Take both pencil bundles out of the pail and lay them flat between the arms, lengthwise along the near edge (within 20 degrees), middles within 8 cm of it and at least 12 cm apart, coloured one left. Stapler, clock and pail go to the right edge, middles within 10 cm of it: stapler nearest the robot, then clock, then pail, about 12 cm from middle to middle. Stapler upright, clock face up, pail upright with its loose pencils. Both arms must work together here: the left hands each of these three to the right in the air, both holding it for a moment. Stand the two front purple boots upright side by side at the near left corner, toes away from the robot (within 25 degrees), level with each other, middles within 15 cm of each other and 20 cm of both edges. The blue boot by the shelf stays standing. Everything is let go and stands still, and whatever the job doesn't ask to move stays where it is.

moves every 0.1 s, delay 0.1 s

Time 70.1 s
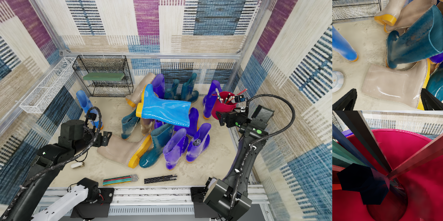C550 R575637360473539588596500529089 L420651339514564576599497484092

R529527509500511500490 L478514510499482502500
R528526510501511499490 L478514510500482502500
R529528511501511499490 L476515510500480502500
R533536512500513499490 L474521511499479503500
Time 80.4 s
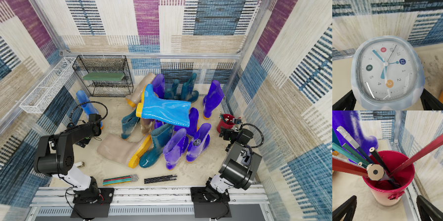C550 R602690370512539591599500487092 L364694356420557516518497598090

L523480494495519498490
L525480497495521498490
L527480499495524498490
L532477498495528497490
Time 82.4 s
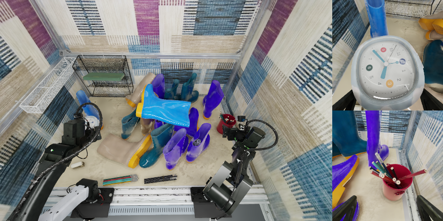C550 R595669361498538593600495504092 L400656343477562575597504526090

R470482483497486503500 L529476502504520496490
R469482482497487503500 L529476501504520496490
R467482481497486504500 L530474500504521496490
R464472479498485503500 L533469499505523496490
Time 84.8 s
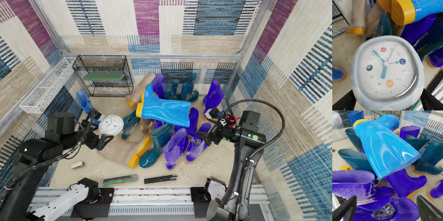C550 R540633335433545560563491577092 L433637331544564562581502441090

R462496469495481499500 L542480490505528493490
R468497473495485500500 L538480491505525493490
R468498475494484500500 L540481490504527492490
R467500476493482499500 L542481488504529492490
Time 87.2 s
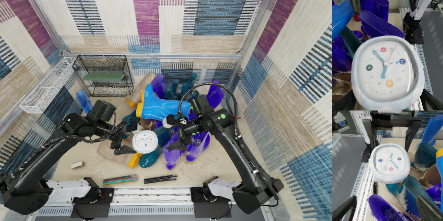C550 R500631318416553493491499600092 L469638318575566500501500400090

R500502498 L513482492499508490490
R500502498 L513482492499508490490
R500502498 L512484492499507490490
L510487493499506492490
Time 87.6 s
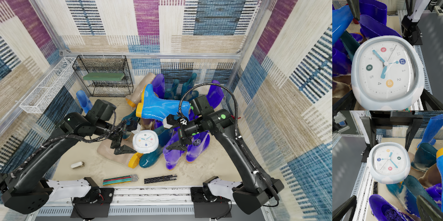C550 R500631318416553493491499600092 L470637317576564499499500400090

L507490494499505493490
L505493496499503495490
L503496498499502497490
hold
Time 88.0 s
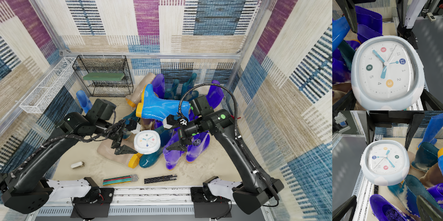C550 R500631318416553492491500600092 L472634316580560494494499400090

hold
L499501501
L499501502
L499501501
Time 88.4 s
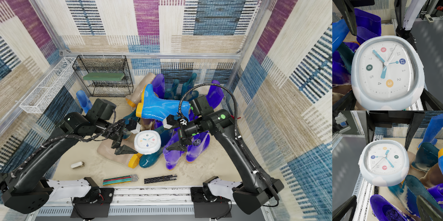C550 R500631318416553492491500600092 L472633315581559493493498400090

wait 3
R491503498
R483506496
R482506497
R483503505502504500500
R484501510503505500500
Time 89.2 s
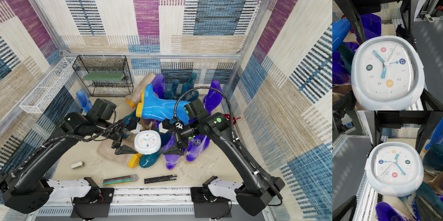C550 R495633313416553487487503599092 L473633316581559493493498400090

R485501510504505499500
R487501510504505500500
R487499509504504500500
R487498508504503501500 L501499502
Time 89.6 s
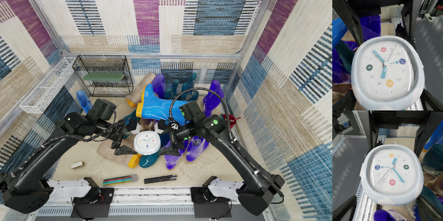C550 R492634314416554489490503599092 L472634315580560493493497400090

R487497506503502501500 L501498502
R486497506503501502500 L501498503
R487497505503500502500 L502498503
R489497505503499503500 L502498503
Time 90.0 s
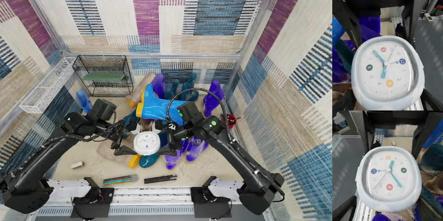C550 R490635314417555492492503600092 L472634315580560492493496400090

R490497505503499502500 L502498503
R492498504502499502500 L502498503
R492498503502499502500 L502498502
R493498503502498502500 L502498502
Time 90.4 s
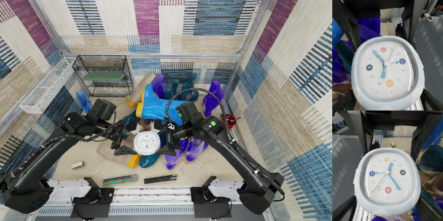C550 R489635315417555493493502600092 L472634315580560493493497400090

R494498502 L501499502
R496498501 L501499502
R496498501 L501499501
R496498501501499502493 L501499501
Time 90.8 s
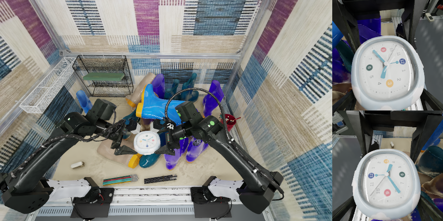C550 R488635315417555494493501600092 L472634315580560493494497400090

R496498500501499502493 L501498501
R496498500501499502493 L502498501
R497498500 L502498501
R497498500 L502498500
R497498500 L502499500
R497498500 L502498501
R497498500 L501498501
R497498500 L501498501
R497498500 L502498501
R497498500 L502498500
R497498500 L502498500
R497498500 L502499501
R497498500 L501498501501500499514
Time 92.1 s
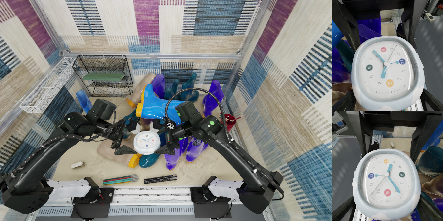C550 R488635315416555494493501600092 L472634315580560493494497400090

R497498500 L501498501
R497498500 L502498501
R497497500
R498497500
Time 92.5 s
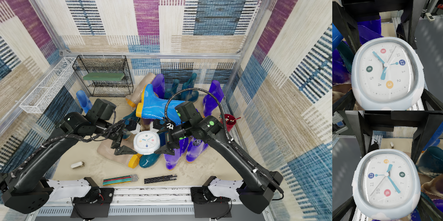C550 R488635315416554494493501600092 L472634315580560494493499400092

R498497500
R498497500
R498497500
R498498500 L486496502
R498497500 L472492502
R498498499 L464490501
R515496501498505499490 L458496497497495503500
R530491506498511498490 L456506490494492505500
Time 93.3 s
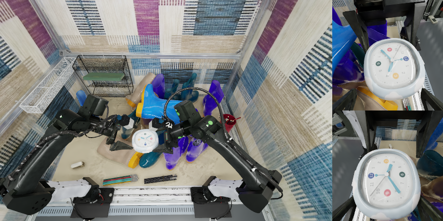C550 R486634316415553494492499600092 L466629320583556500496505400092

R538487513499516498490 L458513483490491506500
R545481517501520498490 L463517480488488506500
R546477516502521499490 L469523479486486505500
R542479514502520499490 L475526481485486505500
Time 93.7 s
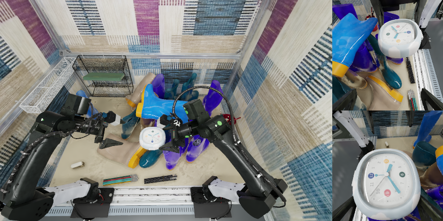C550 R496632319416554503505502600092 L455627323582555513509510401092

R543481513501520498490 L476528485484483505495
R544482513501521498490 L477529490484480505495
R540484512501519498490 L479529493485481505500
R542485510502520498490 L478529494486479505500
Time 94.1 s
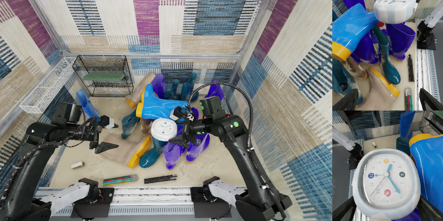C550 R508626325418554520525503597092 L449630321580556524524507403088

R543484509502520499490 L477530496486477505500
R538486507502518499490 L479529496486479504500
R538487506502518498490 L477530497487477504500
R540489506501519498490 L475531498487475504500
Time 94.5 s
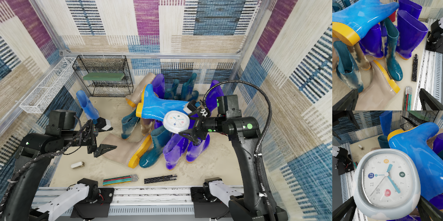C550 R519622329424554536544503590092 L444633321574556537541505409088

R536490505501517498490 L478531498487478504500
R538493507501518498490 L476532499487477504495
R539496508500518499490 L475533500487475503495
R536497507500516499490 L476532498488477503500
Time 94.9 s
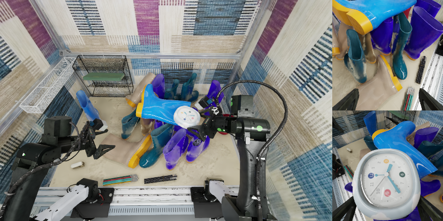C550 R531619332432553550560502580092 L439636322566557549557504418085

R537500506501516498490 L475532498488477503500
R537503505501516498490 L474531499488476503500
R537504504501516498490 L475532499488477503500
R537510504500516498490 L475532498489477503500
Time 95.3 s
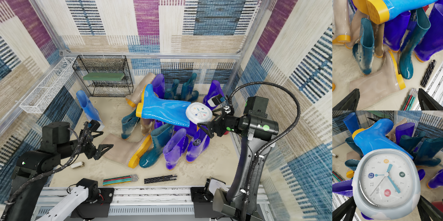C550 R543619336443553563574501567092 L434640323556557559572501430084

R538517503499515499490 L475532498489477503500
R541522503498516499490 L474533497489477503500
R529515500499511499490 L478529496490482503500
R527515499500510498490 L477529496490482503495
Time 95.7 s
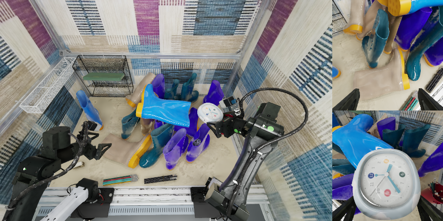C550 R556625338454554571585502553092 L429644324545558567583499445084

R530517500501511498490 L477530496491481503495
R538523501501514498490 L475533496490479503500
R530517500501511497490 L478530495490482504500
R529516499502510497490 L476529496491481504500
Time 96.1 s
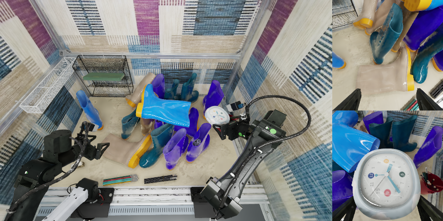C550 R565631338461554575590504543092 L425647325536559572590497457079

R530518498502510496490 L474530496491480504500
R535526498501513497490 L472533495491478504500
R527519498501510497490 L475529494491482504500
R525521498502509496490 L475528494492482504500
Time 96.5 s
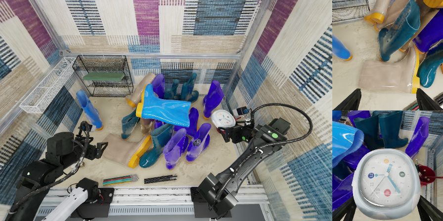C550 R574639338469554578594505534092 L421650326526560575595496470079

R525524497502510496490 L473529495492480504500
R527533497501511497490 L471532494492478504500
R523524497501509497490 L475529494492482504500
R522524498501509496490 L474528493492481504495
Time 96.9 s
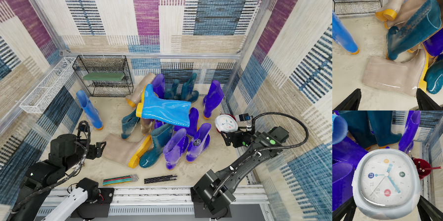C550 R580649338475554580596504527092 L417654327516561578599495484079

R523526498501510496490 L473528493492480504495
R524535498500512497490 L471531493492478505500
R522526498500511497490 L475528492492482505500
R524526499500511496490 L474527492493481505500
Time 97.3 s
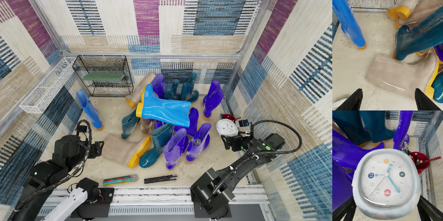C550 R583660338479553582597504522092 L413657328505562578600493499075

R527528499499511495490 L472527492493480505500
R529537498498512496490 L471530491493478505500
R526528498498511496490 L474527490493482506500
R528528500498512496490 L474526490493481506500
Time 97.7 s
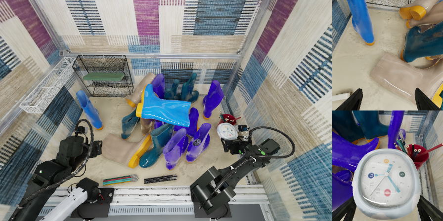C550 R587670339483553583598504517092 L408661329494563578599492513075

R531530502498512496490 L473526490493480506500
R533539503498513497490 L471529489492478506500
R530530501498512497490 L474527489492482507500
R531527503498512495490 L474528489491481507495
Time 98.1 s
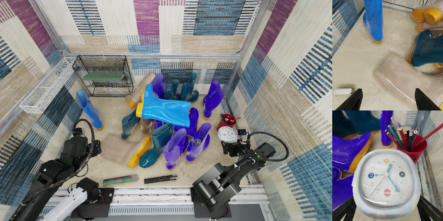C550 R591681340487553584599505512092 L405664329484563576596491528075

R533526506499511494490 L472529488492479508495
R533532507499511495490 L471530487491477508500
R530539505498511496490 L469532486491475508500
R526539504499510494490 L467531485492473508500
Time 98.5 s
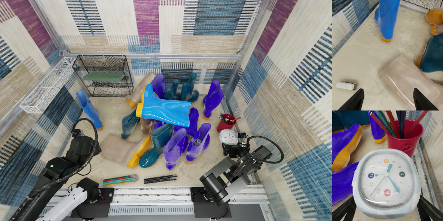C550 R596692342492554584600506506092 L401669330473564572590490543071

R523528503500508493490 L470528484492476508500
R521528502500507493490 L469527483493475509500
R521529502501507492490 L467526482493473509500
R518526501500506493490 L469524481493477510500
